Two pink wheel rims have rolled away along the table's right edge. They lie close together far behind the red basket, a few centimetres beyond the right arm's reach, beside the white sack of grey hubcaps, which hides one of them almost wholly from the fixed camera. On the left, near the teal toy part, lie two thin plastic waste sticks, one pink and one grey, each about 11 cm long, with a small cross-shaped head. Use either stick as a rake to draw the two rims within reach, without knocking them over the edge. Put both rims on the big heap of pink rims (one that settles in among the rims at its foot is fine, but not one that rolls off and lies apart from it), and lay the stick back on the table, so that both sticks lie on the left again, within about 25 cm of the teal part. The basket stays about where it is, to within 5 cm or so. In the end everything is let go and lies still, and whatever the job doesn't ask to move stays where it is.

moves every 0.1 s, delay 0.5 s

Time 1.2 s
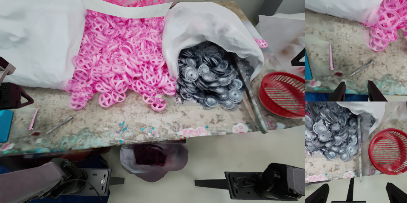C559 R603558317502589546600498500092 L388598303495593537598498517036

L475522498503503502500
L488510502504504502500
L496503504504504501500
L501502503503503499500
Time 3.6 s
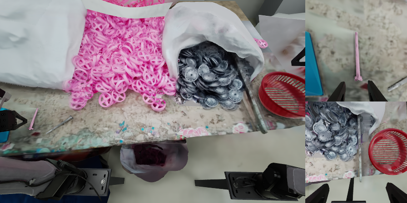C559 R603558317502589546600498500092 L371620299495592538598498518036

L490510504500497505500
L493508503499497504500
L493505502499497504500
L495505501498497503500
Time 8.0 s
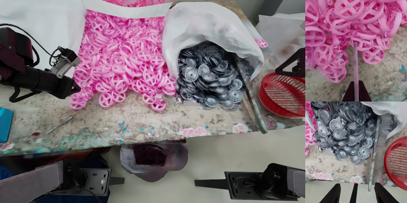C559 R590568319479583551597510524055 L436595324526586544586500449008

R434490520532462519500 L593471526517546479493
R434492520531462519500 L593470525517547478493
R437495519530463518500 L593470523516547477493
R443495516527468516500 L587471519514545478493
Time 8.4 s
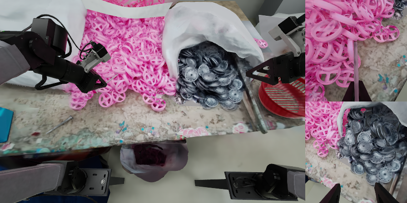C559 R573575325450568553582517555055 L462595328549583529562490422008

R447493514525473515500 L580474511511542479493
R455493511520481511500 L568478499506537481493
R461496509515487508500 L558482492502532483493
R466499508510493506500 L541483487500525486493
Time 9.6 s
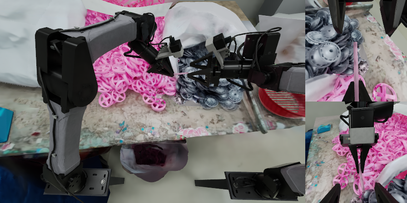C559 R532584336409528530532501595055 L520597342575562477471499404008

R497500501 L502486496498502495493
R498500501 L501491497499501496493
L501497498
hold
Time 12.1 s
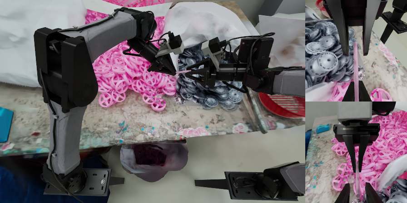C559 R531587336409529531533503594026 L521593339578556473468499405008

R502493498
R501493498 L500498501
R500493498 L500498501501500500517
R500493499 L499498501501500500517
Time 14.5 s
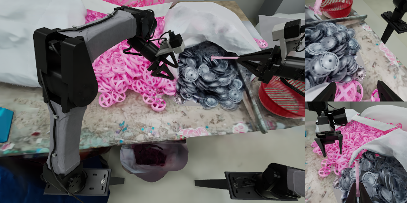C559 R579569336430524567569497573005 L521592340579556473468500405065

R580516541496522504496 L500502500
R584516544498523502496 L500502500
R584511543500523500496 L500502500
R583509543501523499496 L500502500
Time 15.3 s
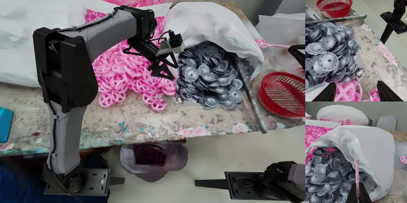C559 R626571352464524590593502536005 L521592339578556473468500405065

R561528558502518501496
R552531560503515501496
R545533564504514501496
R540534568504512500496
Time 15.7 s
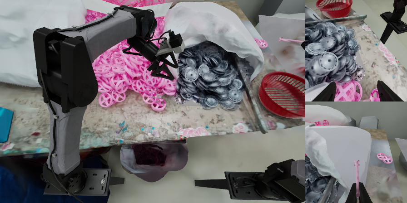C559 R647575364480524595598500521005 L521592339578556473468500405065

R538535569504512500496
R538537566504512501496
R530538557502511502496
R522540550501510502496
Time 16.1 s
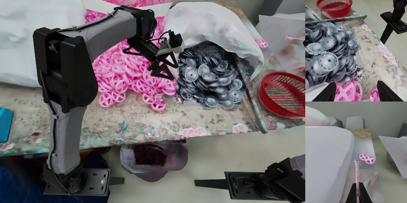C559 R665585384493521598600500507005 L521592339578556473468500405065

R513539541498508503496
R507540537497507504496
R504540527495506505496
R504540520494506506496
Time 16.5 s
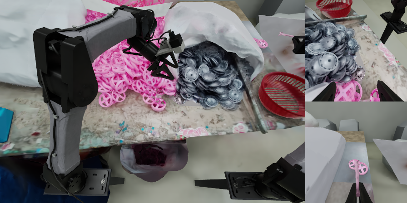C559 R673593403498515599600498503005 L521592339578556473468500405065

R505537511493506506496
R506532506494506505496
R505529502494505505496
R505526502495505504496
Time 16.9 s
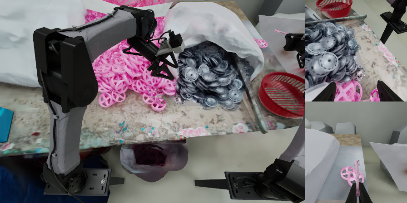C559 R674597415500511599600495500005 L521592339578556473468500405065

R505526502495505504496
R504525503496505504496
R503523502496504504496
R501517502497502503496
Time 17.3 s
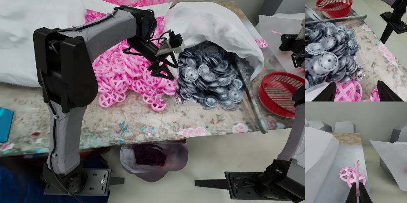C559 R674600417501513599600497499005 L521592339578556473468500405065

R500507501
R500498501
R500494500
R500494500
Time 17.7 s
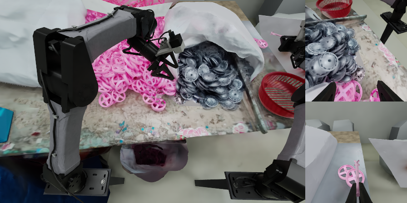C559 R675605417504516599600499496005 L521592339578556473468500405065

R500495500
R500495500
R500496500
R500496500
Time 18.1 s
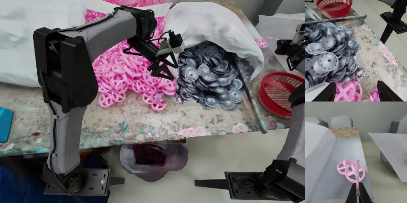C559 R675608417505518598600501495005 L521592339578556473468499405065

R500497500
R500497500
hold
hold
hold
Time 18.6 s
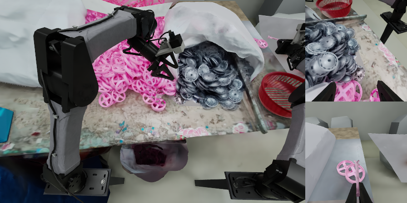C559 R675607418505518598600501495005 L521592340578556473468499405065

R500506499497500499496
R499513498494499498496
R498518497492499499496
R497522496491499499496
R496526495490498499496
R496527494490498500496
R496527494490498500496
R496526494490498500496
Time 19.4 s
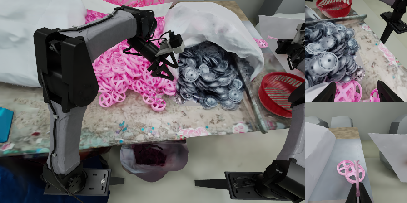C559 R675607417504519598600500495005 L521592340578556473468499405065

R493522494492496501496
R491517495494494501496
R493514494496493501496
R494511492497492501496
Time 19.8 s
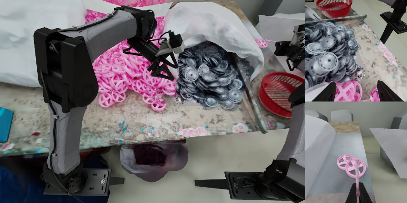C559 R675612417503526597600499497005 L521592340578556473468499405065

R496511489497491501496
R495512487497489501496
R499512481497487502496
R503512477498486502496
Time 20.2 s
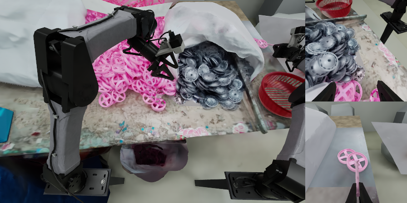C559 R673615416501530595600500499005 L521592340578556473468499405065

R505511473498485502496
R504510472499485501496
R501509471500484501496
R499510470500483502496
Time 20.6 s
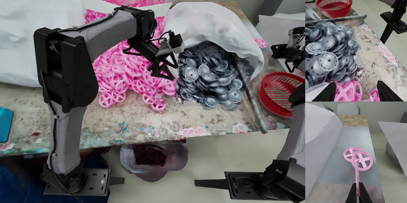C559 R671615414493531595600500508005 L521592340578556473468499405065

R498511468500483503496
R498510466500483504496
R499510465501484504496
R499509465502485504496
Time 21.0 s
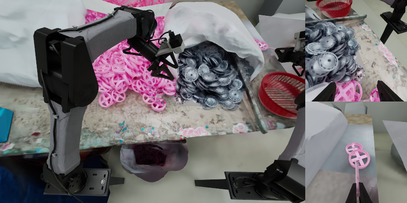C559 R675616407483530594598499518005 L521592340578556473468499405065

R498509466502486504496
R497510465501486504496
R496511465501487505496
R495510464501488506496
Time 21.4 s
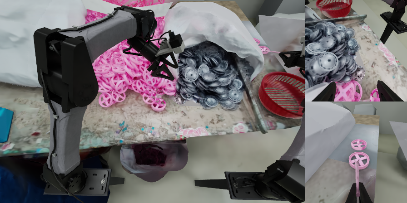C559 R677616399471528592595500530005 L521592340578556473468499405065

R496510464502489506496
R495510464502489507496
R494510463502490508496
R493508463502491508496
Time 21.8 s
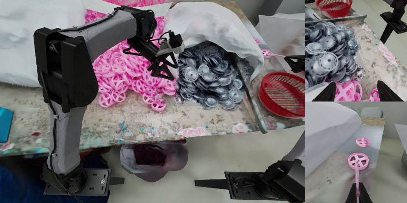C559 R679616391462525589592498539005 L521592340578556473468499405065

R493508463502492508496
R492507463502493509496
R493503464502494509496
R494502464502495509496
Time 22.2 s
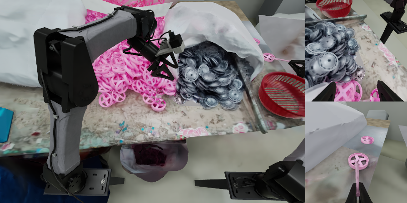C559 R681617382456522587589497546005 L521592340578556473468499405065

R495498471500497509496
R495494477500498509496
R496484489501498509496
R497474497503497509496
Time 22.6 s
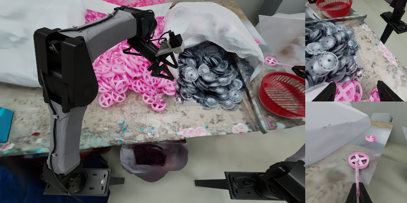C559 R682619373451518585586495551005 L521592340578556473468499405065

R496462501505497509496
R494457503506495511496
R499471509501500510496
R508472517498505505496
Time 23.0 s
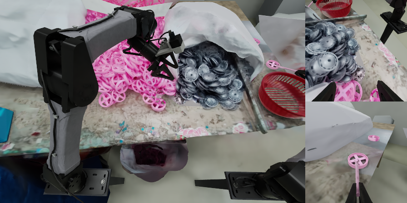C559 R682619369450516585586496551005 L521592340578556473468499405065

R508475532497509503496
R506474544497512502496
R502471553499514501496
R500468555500516500496
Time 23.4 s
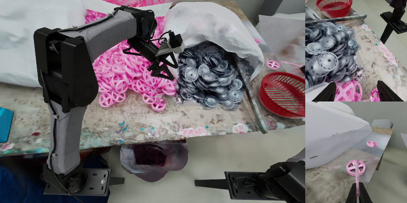C559 R684611370450512586586498551005 L521592340578556473468499405065

R501471554501520501496
R503478552501522501496
R502490549500525502496
R501495548500526502496
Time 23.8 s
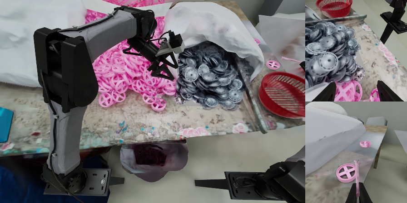C559 R686610382458515589590501543005 L521592340578556473468499405065

R496505546499526502496
R493510545498526502496
R490512542498526502496
R489513538499527502496
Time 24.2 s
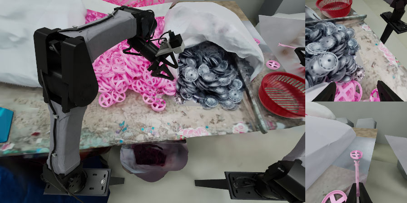C559 R683603399474515595596499527005 L521592340578556473468499405065

R487512533500525502496
R485510530502524502496
R484513521500515501496
R483514514498507500496
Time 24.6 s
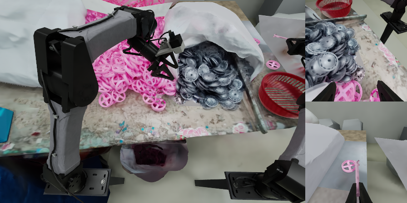C559 R675602416496516599600500504005 L521592340578556473468499405065

R494510506499503500496
R502507501
R508508498499503500496
R508511497498503501496
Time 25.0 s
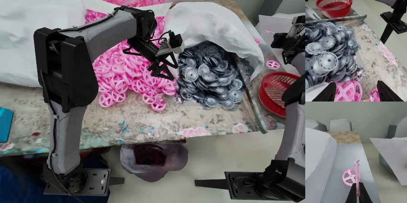C559 R666603425511516598599500489005 L521592340578556473468499405065

R508511497498503501496
R508511498498503501496
R507510498498502501496
R506510498
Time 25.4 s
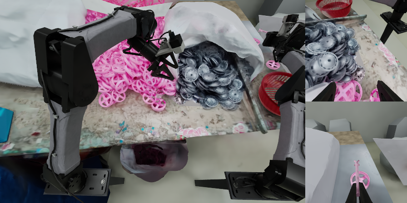C559 R662603428511516598599499489005 L521592340578556473468499405065

R504507498
R503502498
hold
hold
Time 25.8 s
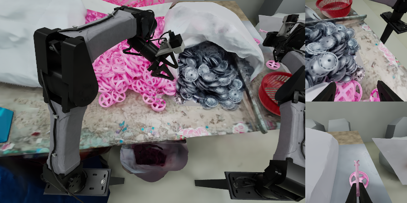C559 R663605428512516598599499488005 L521592340578556473468499405065

hold
hold
R498499500
hold
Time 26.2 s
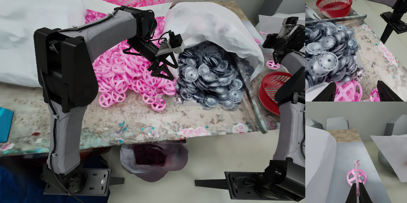C559 R664606427513517598599500487005 L521592340578556473468499405065

R498498500
R499495501
R499493501
R499491501
R499491501
R499491501
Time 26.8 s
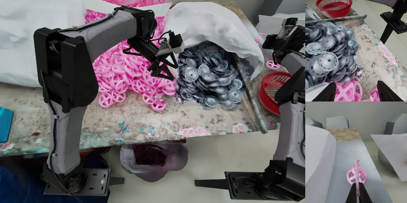C559 R664608427513519597599500487005 L521592340578556473468499405065

R499500500498500499496
R498509498495499498496
R498515497493499498496
R497519496491499498496
R497521495490499499496
R497523495489498499496
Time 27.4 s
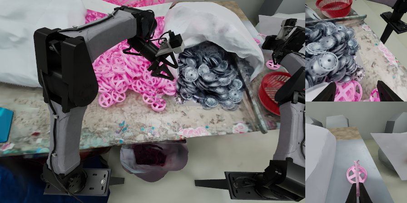C559 R664608427513520597599501487005 L521592340578556473468499405065

R496522494490498499496
R496520494491498499496
R494518495493496500496
R491515496494494501496
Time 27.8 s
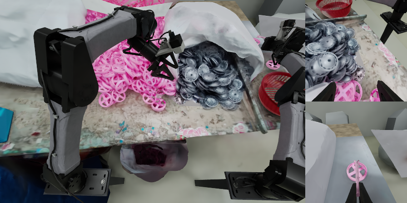C559 R664611426512525596599500487005 L521592340578556473468499405065

R493511495496493501496
R494509494496491500496
R495511490496488501496
R496511487496485501496
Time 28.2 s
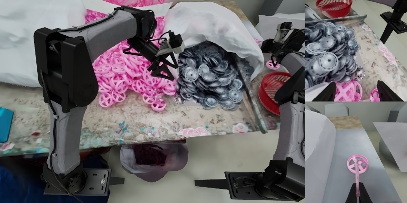C559 R663615425511531594599500488005 L521592340578556473468499405065

R499509483498483501496
R502507479499481500496
R505506474499480500496
R506507470500479500496
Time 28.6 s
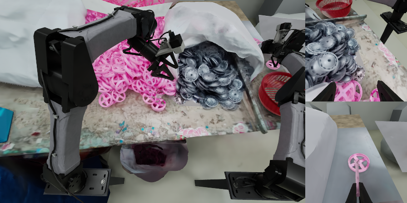C559 R663616424507532594600500492005 L521592340578556473468499405065

R506507469500480501496
R505507468500481501496
R503507468500482502496
R502507469500483502496
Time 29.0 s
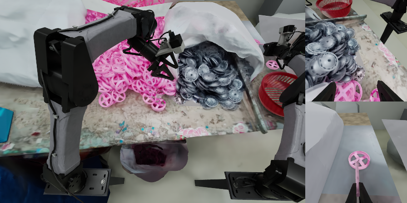C559 R665617419494532594600500506005 L521592340578556473468499405065

R501507469500484502496
R501508468500485502496
R502508468500486502496
R502508468500487503496
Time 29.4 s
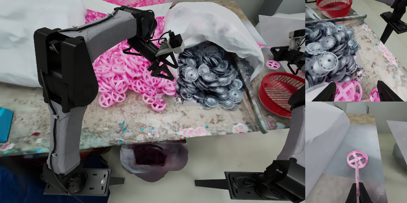C559 R671617410481530594598500520005 L521592340578556473468499405065

R502508467500488503496
R501507467500488504496
R501508467500489504496
R501507468500490504496
